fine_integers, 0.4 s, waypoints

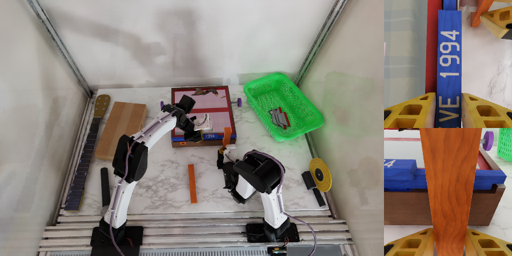R 354 -152 41, 97 2 -24, 3 -100 2, 25. L 404 -36 89, 0 -56 -83, -100 -2 2, 20. Camera -104 1 986, 52 0 -85, -2 -100 -1
35358,-15240,4137,-24676,-608,-19415,2540,40358,-3648,8946,19027,-18506,5690,1985

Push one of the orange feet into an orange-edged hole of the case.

36321,-15110,4393,-24617,-566,-19485,1412,40362,-3648,8915,19045,-18504,5700,1248
